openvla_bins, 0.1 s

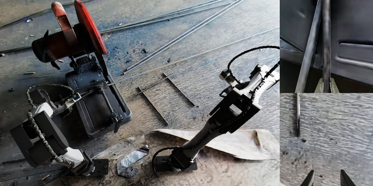R 438 1 834, -26 17 95, 82 -47 31, 38. L -374 58 879, 21 -12 97, 55 84 -1, 10. Camera 842, 0 -52 -86

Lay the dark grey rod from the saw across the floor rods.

128 128 128 128 128 128 105 127 127 125 128 128 128 0
